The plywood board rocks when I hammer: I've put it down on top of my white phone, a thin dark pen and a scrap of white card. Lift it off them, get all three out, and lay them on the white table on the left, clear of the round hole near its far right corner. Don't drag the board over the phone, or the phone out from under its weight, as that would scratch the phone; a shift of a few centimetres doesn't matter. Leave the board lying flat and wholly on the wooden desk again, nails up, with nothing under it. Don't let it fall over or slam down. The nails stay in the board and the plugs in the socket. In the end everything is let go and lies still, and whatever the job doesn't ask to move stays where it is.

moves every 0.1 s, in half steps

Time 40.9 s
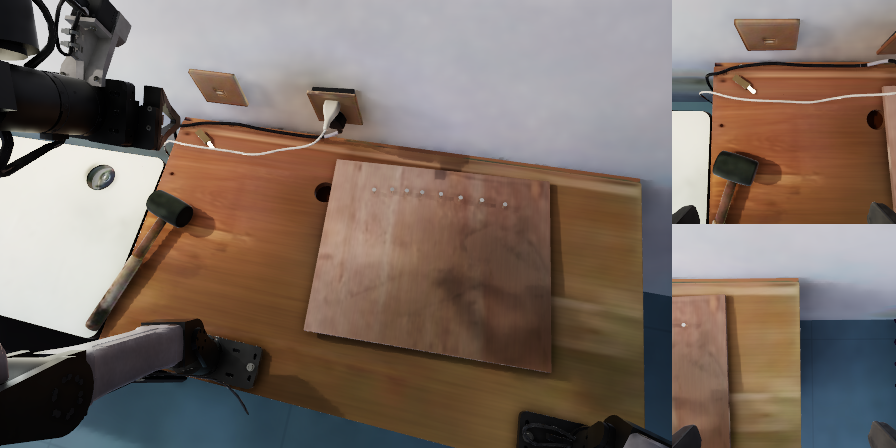C570 R601604283510589545598500478092 L426605323509588547598501480092

R487506501502496496500
R472514504504492491500
R441528506510482481500
R415526509519474473500
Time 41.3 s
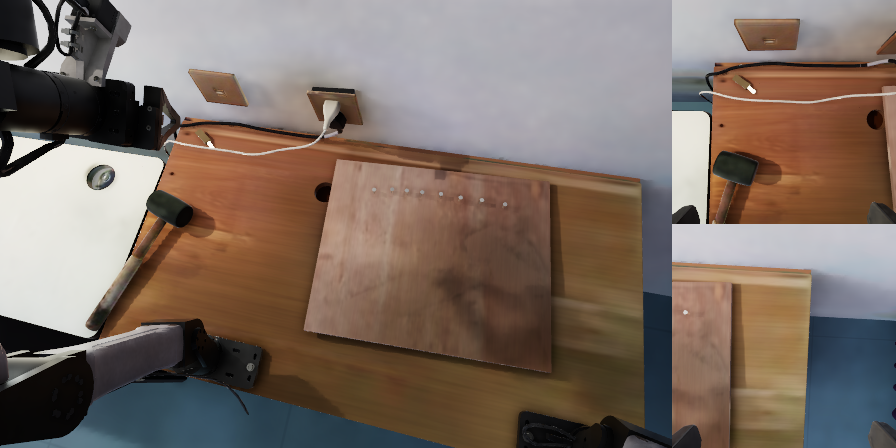C570 R597610284509590543599498484092 L426605323509588547598501480092

R391530511529466463500
R385532517535466457500
R381536517539466455500
R385534519542470456500
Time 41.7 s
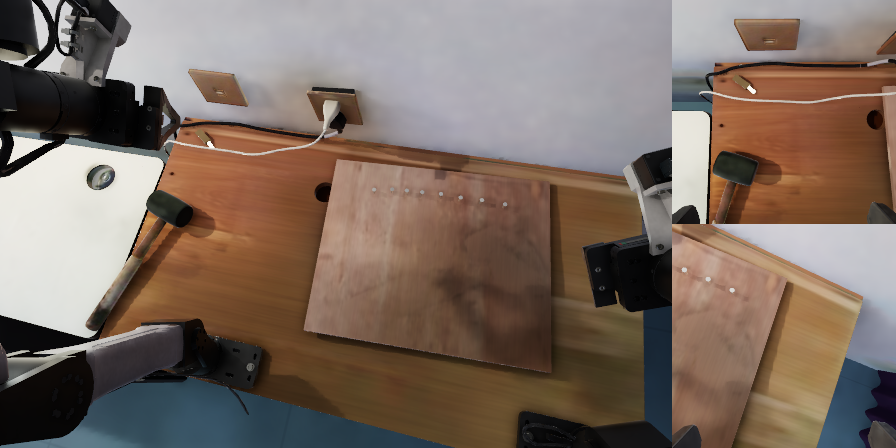C570 R573621282510585552597480515092 L426605323509588547598501480092

R389532515544474456500
R389528510546476460500
R388526501548478463500
R384524499547478466500
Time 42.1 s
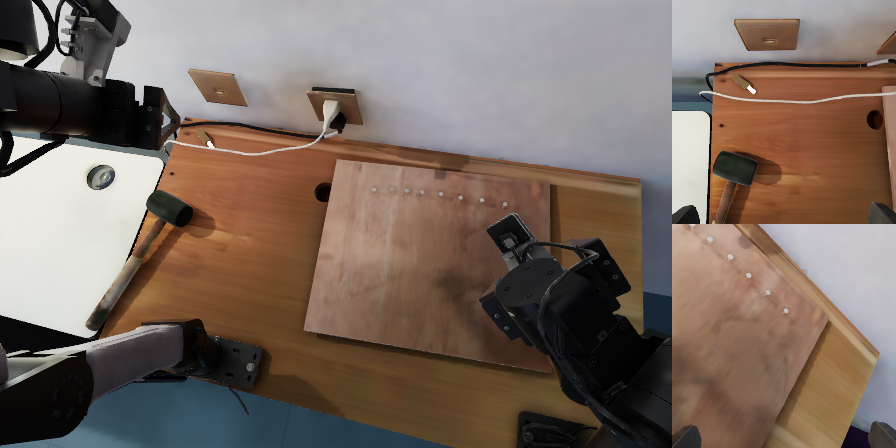C570 R547633279511572568579452538092 L426605323509588547598501480092

R380530492543478466500
R377532487541478467500
R375532482541476470500
R373534478542472472500
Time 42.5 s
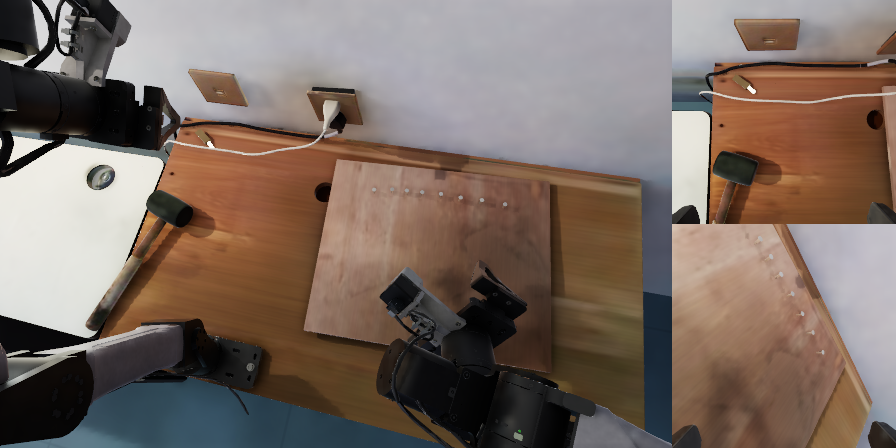C570 R524643274508560579557432546092 L426605323509588547598501480092

R370534473540470473500
R368534469537468472500
R360532469536464470500
R350522470536462470500
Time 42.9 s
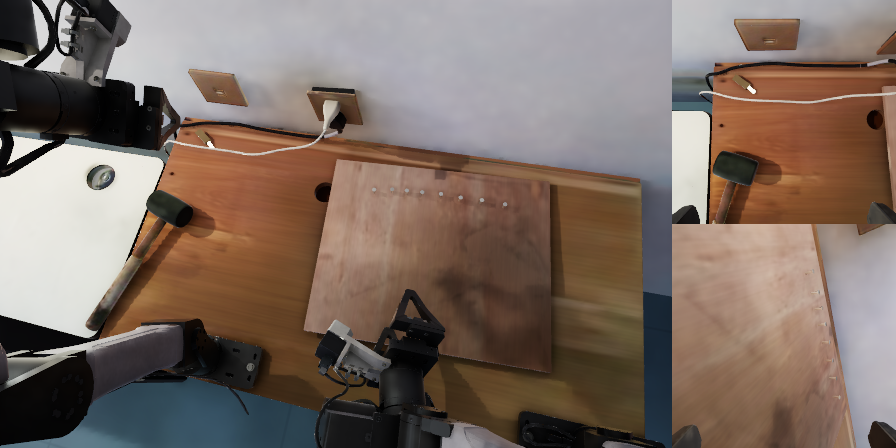C570 R503655267501550587532418547092 L426605323509588547598501480092

R354514475534464474500
R364512476532466475500
R392504481528472480500
R411498486524476482500
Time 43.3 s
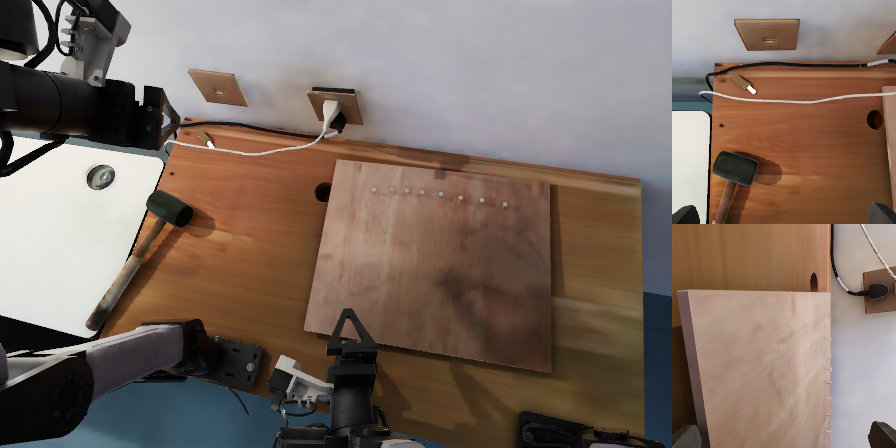C570 R484663263490542590511410543092 L426605323509588547598501480092

R437488490521484488500
R453484494517490493500
R469482497514494497500
R478480498511498499500
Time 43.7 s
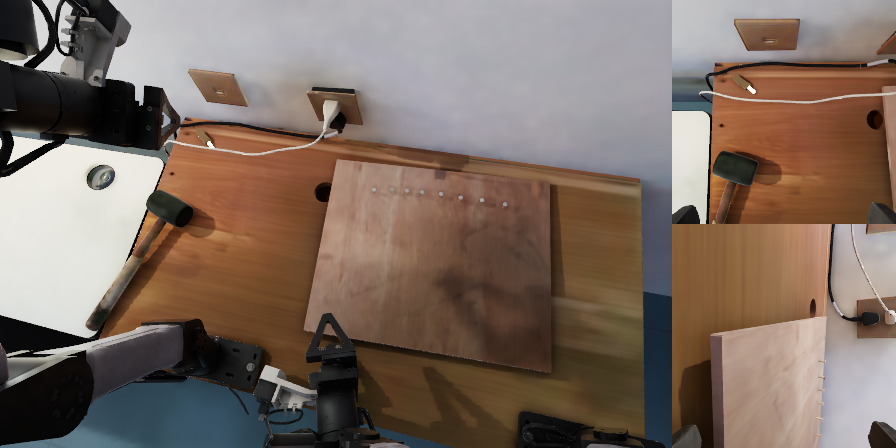C570 R478663262486539591504408540092 L426605323509588547598501480092

R486482499511500499500
R488484500509502500500
R490486499509502500500
R490486499509502500500
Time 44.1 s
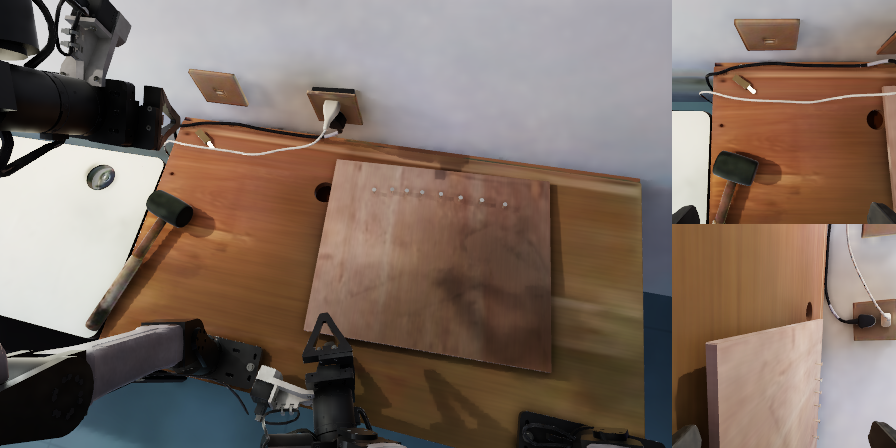C570 R477662262486537592505408538092 L426605323509588547598501480092

R495490498508500498500
R499492498
hold
hold
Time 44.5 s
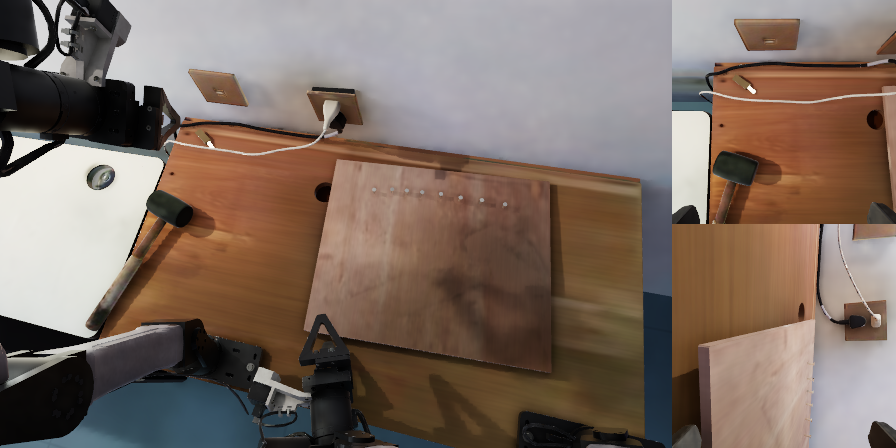C570 R477661262486535593504407536092 L426605323509588547598501480092

hold
hold
hold
R498508501
R498514504
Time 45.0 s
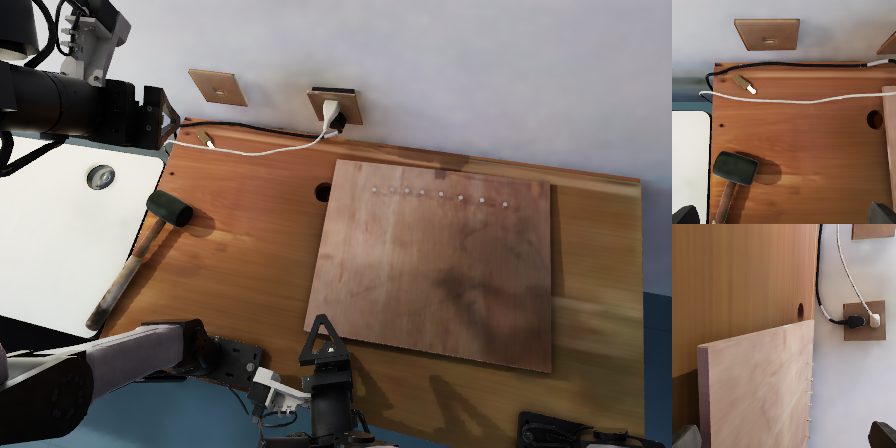C570 R476661262486535593504407535092 L426605323509588547598501480092

R498516504
R500518504
R501520506
R504520507
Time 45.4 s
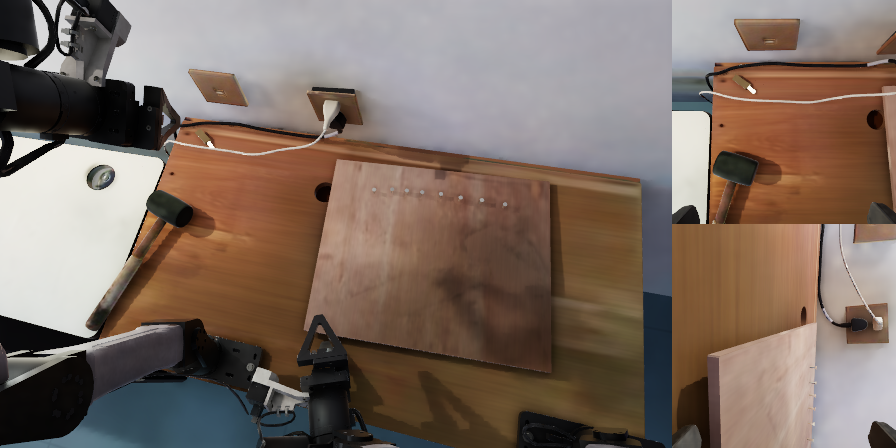C570 R475663262486534593504406535092 L426605323509588547598501480092

R505522509
R508524509
R510524510
R512528509
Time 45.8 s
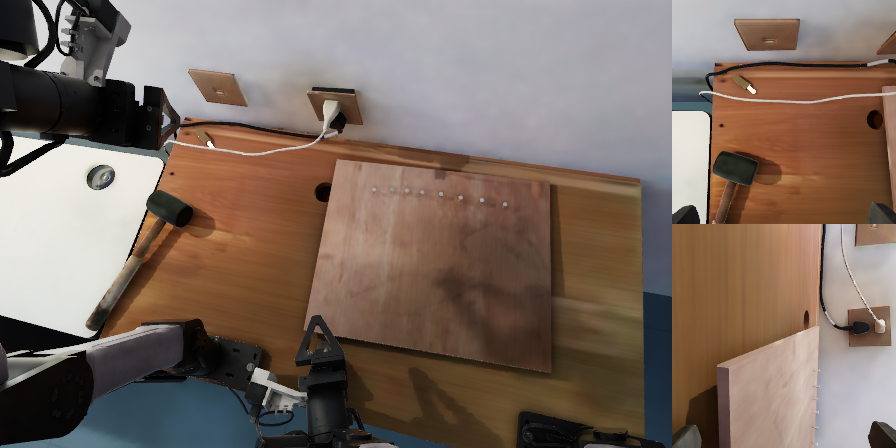C570 R474664262485534593505406535092 L426605323509588547598501480092

R514530508
R516530507
R516532507
R516532507
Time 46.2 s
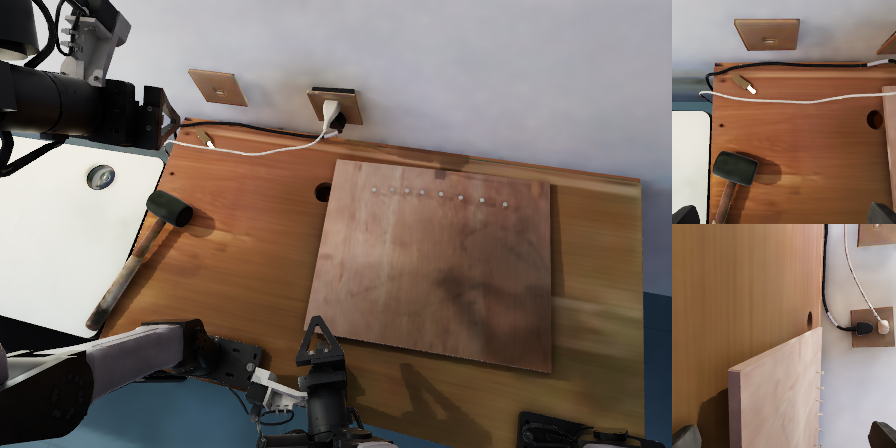C570 R474666262485533593506406534092 L426605323509588547598501480092

R516532507
R517538506495500496500
R500500500500500500500
hold
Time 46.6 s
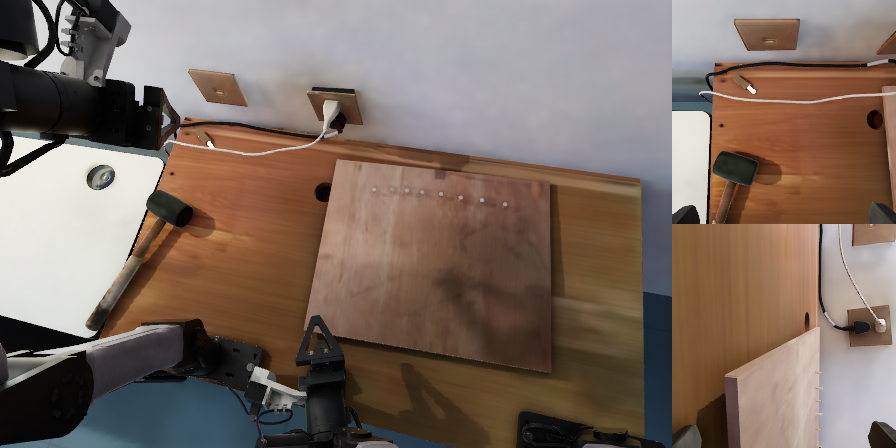C570 R473666262485531594508406533092 L426605323509588547598501480092

hold
R502502503
R506502519495500496500
R511504531492500491500
R510504529492500491500
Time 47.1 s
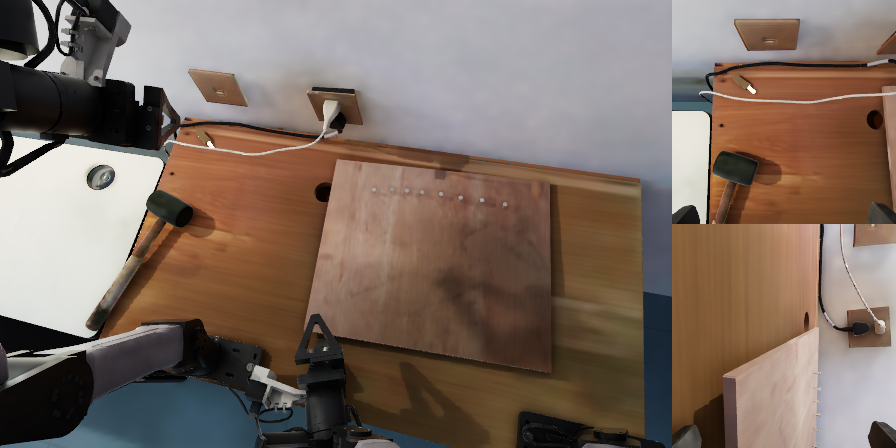C570 R473666263485532594506406533092 L426605323509588547598501480092

R512504533493498495500
R511504528492498498500
R512504525493496499500
R513504523491496500500
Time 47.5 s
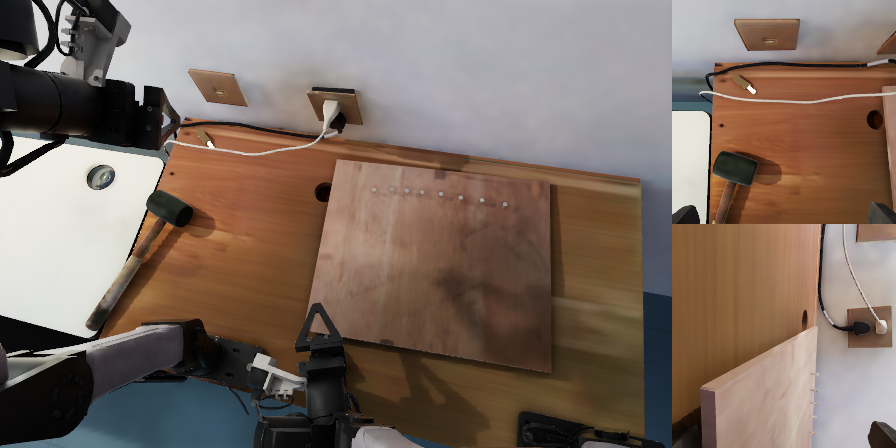C570 R474666267487532594503406533092 L426605323509588547598501480092

R515504519492496502500
R515504519491496500500
R516504521491496500500
R516504521493498499500
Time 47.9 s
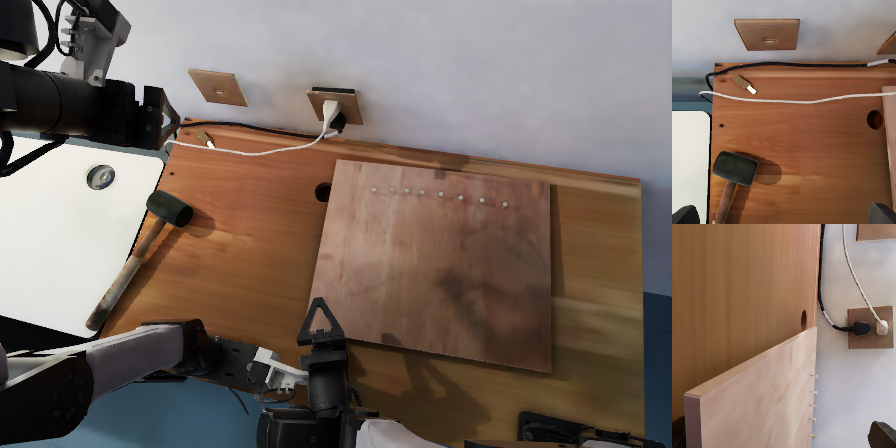C570 R475666269487532594503406533092 L426605323509588547598501480092

R515504514493498499500
R515504510494496501500
R513504506492496502500
R513504506492496502500
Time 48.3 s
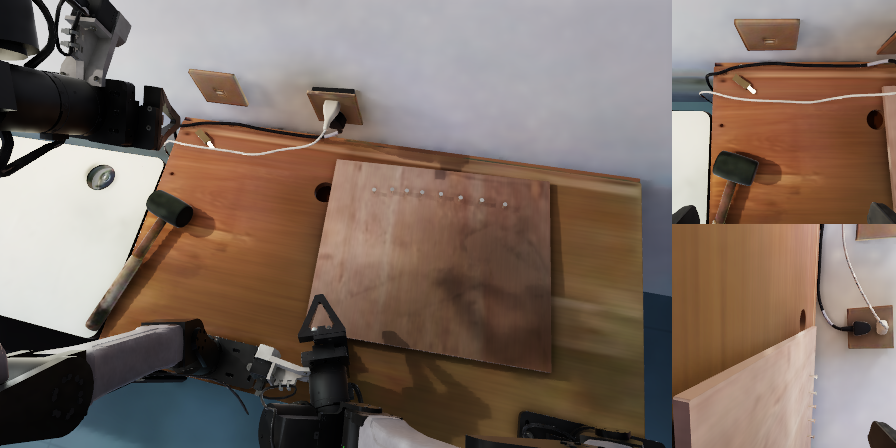C570 R475666270487532594504406533092 L426605323509588547598501480092

R512504505491498500500
R513504506491498500500
R512504505493498499500
R508504502
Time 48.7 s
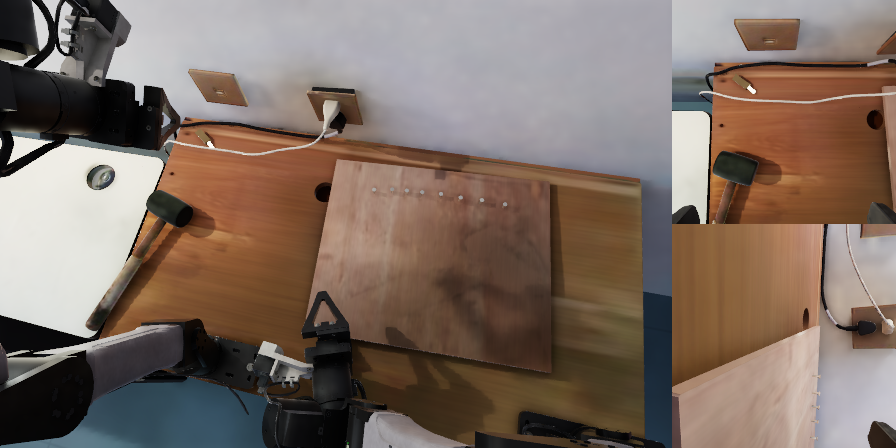C570 R476666271486534593504407535092 L426605323509588547598501480092

R503504498
R502504496
R502504496
R502502499
R501502497
R501488493498500501486
R499476489498500501486
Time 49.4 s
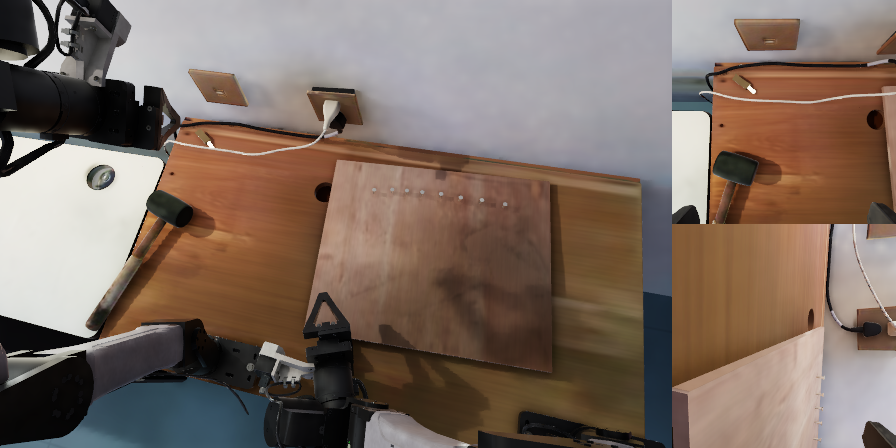C570 R476667271485536592503407537086 L426605323509588547598501480092

R500458491498500501472
R498438497503504505479
R495420503505506509469
R488406507507506512479
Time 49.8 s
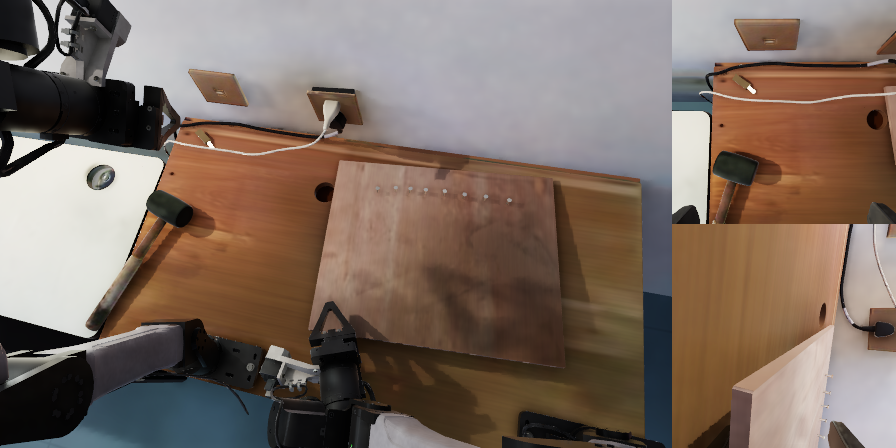C570 R479667269486543589497410543049 L426605323509588547598501480092

R483390514509506516469 L504504495497500499500
R481380520510506517479 L508510491495500498500
R479368528508506518478 L518522478488498495500
R480360537507508517488 L525534467483496494500
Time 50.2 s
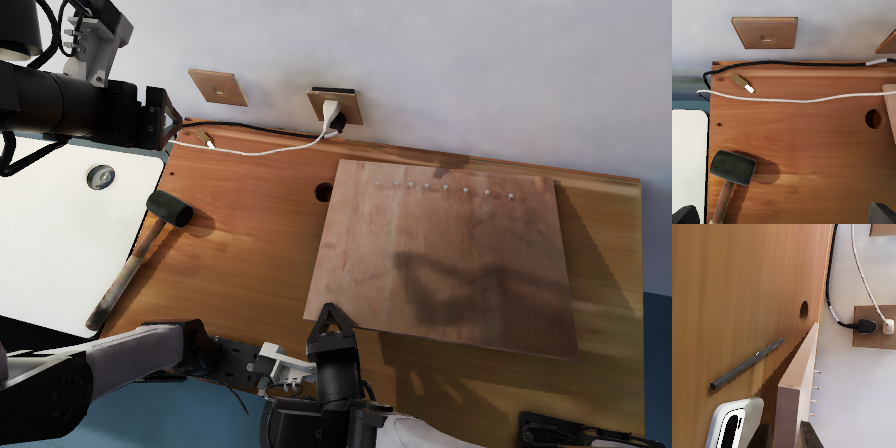C570 R479655271486543589501410544014 L427607323510588546598500480092

R484354546494506515492 L535548452476496491500
R492370546479500507500 L540550441473494490500
R497382548467492507500 L542550432471492489500
R498384549463486512500 L544550427470492487500
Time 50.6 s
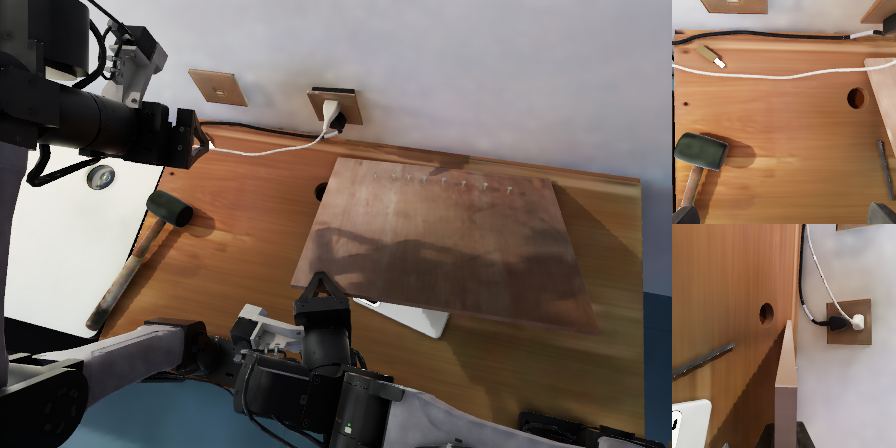C570 R478637280486552584508416554009 L434614317513592536598493481092

R499384556461478520500 L542552428467490487500
R500386560461472524500 L543552425466490485500
R497386568462468531500 L547550425466490485500
R491386574463464537500 L549550424465492483500
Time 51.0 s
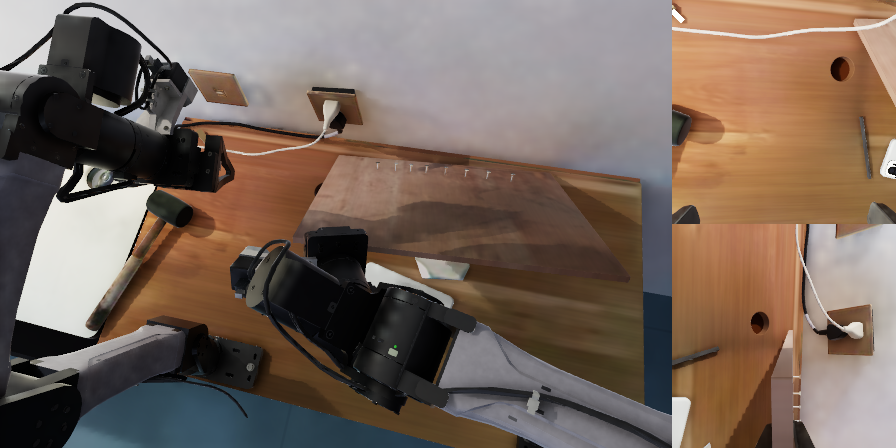C570 R482623292474568569512432572009 L441623309517596523598486485092

R486390577463464544500 L548550422465492483500
R483398579463464549500 L547550425465490483500
R476418580465468548500 L549548424467490482500
R468434582466470545500 L549546428467490482500
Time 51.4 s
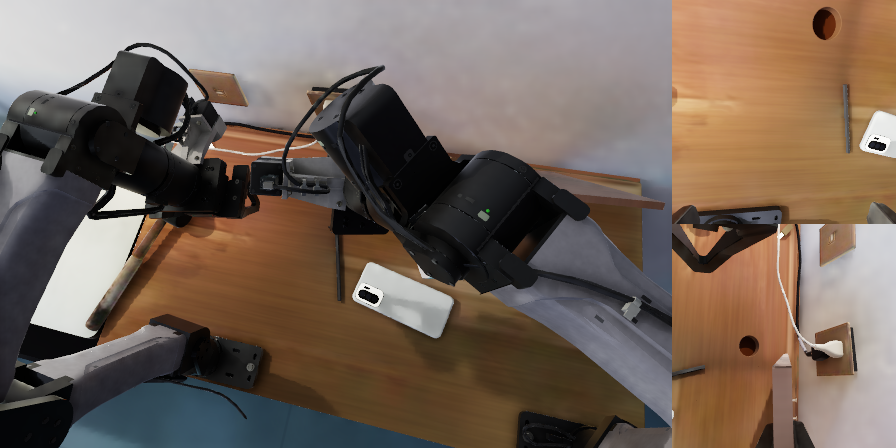C570 R486609307454573551516450585009 L448632299522597508597479490092

R467448572468474541500 L547540437472490484500
R472452564471478537500 L546534447475492484500
R475458544478484531500 L536522459482492485500
R476464530483488523500 L528514468486494487500
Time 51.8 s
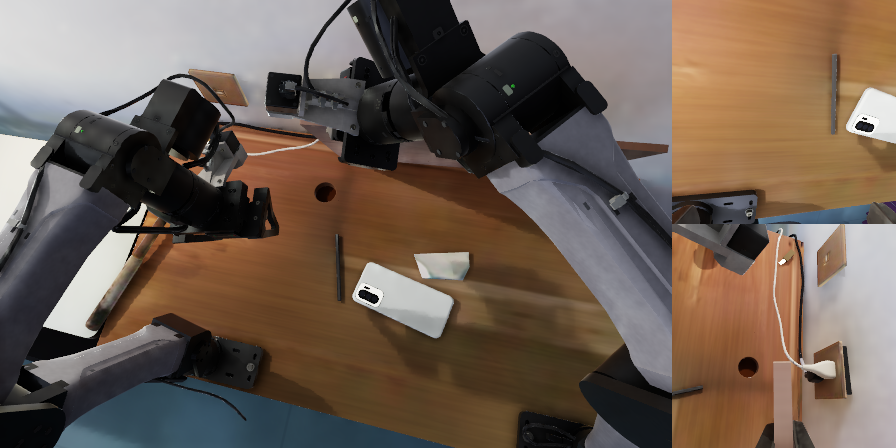C570 R486605318443573538516465592009 L453638293526597497596474496092

R472474511489490518500 L519506477491494489500
R470480501493490516500 L515500482492498491500
R470482496497490515500 L510498485493498492500
R470482496497492515500 L507498484494500494500
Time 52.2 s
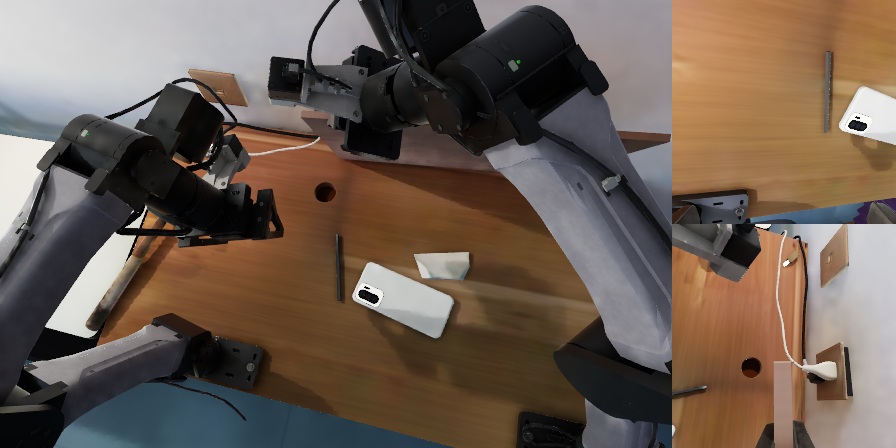C570 R487604319442574535515468593009 L454638292528596496596472497092

R469482499500494516500 L507498484495500496500
R469482499500494516500 L506498485495500496500
R471482502500494516500 L504498486
R475482505502496515500 L502500487
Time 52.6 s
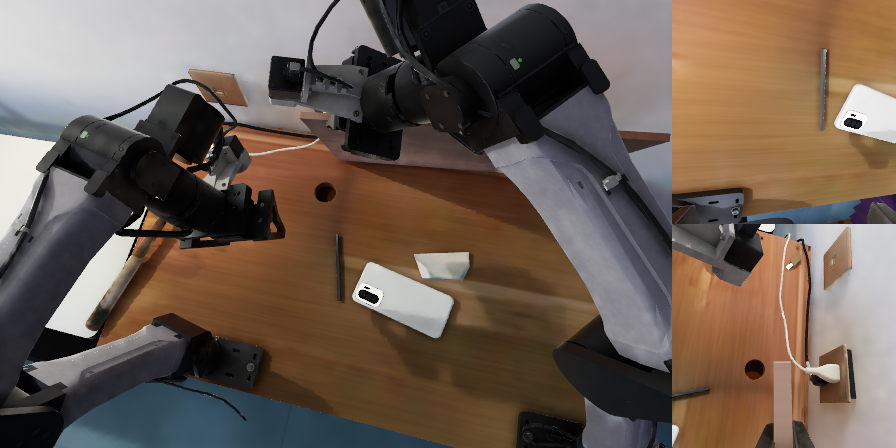C570 R486604319440573533515470594009 L455638291530595496595470498092

R478484506502498512500 L500500491
R482486505503498510500 L499500494
R486488508504500507500
R491490508505500504500
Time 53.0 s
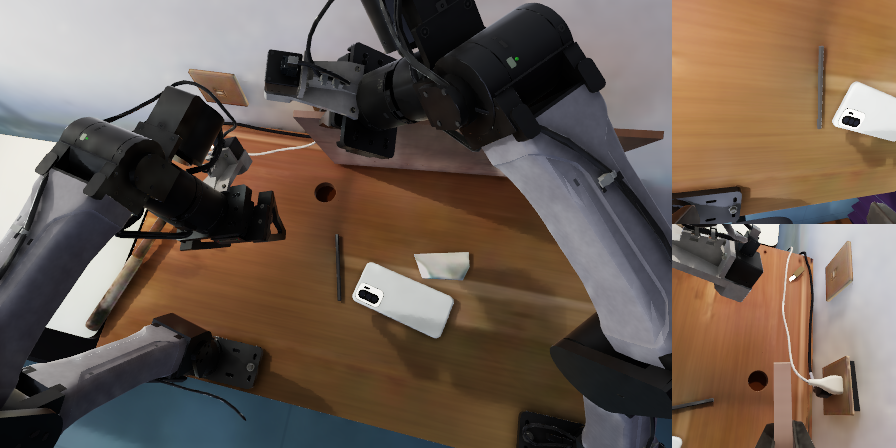C570 R484603319437571531515472595009 L455638291530595495595469498092

R494492506
R498492505
R500494504
R501494502
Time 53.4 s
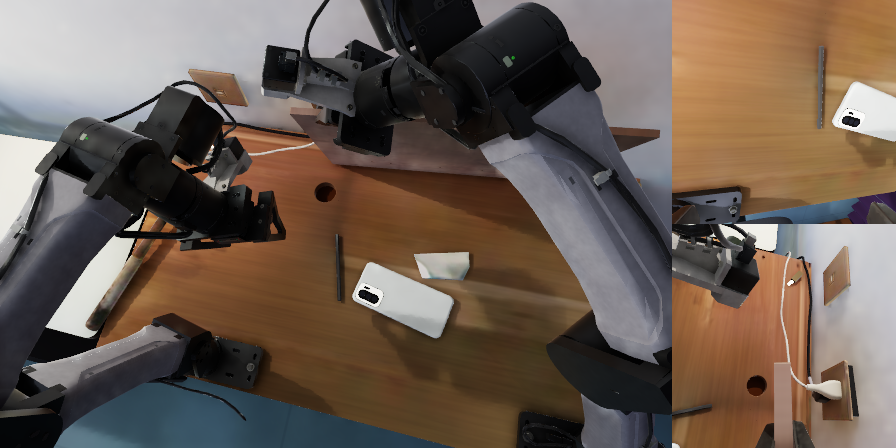C570 R483603320436570532516472595009 L455638291530595495595469498092

R503496501
R503496501
R503496501
R503496501
R503496501
R503496501
R503496501
R503496501
R505496502
R505496502
R505496502
R505496502 L508510498499498503460
R505496502 L515520498501498506460
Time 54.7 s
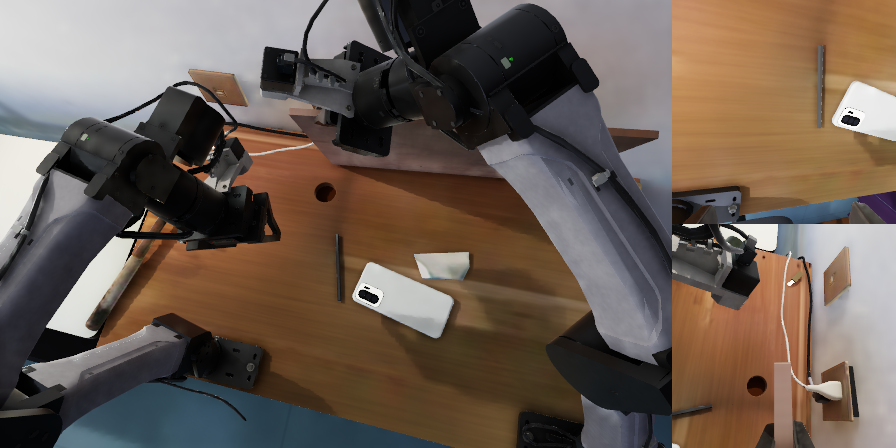C570 R483603320436570532516471595009 L456638291530595495595469498073

R505496502 L534544499502496512463
R505496502 L547564506506494519483
R504496502 L568586514510488526491
R505496502 L582600527514484529500
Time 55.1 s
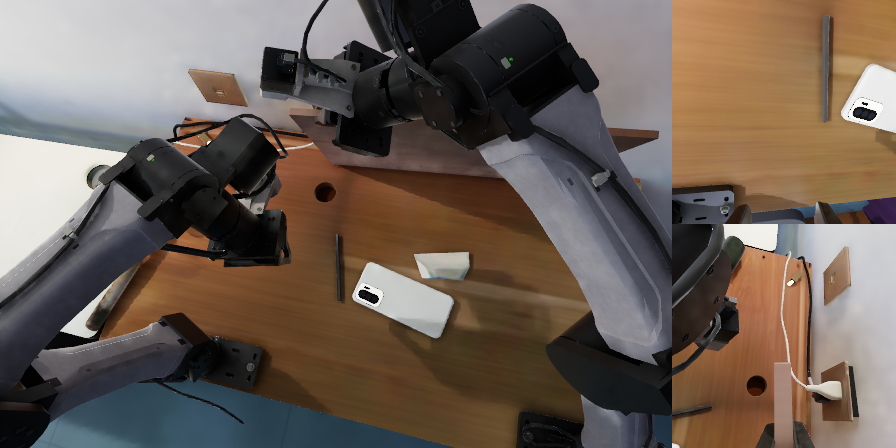C570 R483603320436570532516471595009 L464648284519598489598480495036

R504496502 L588610533517480530500
R504498502 L588608537520478528500
R503496501 L577596539522478522500
R503498501 L565584537522480518500
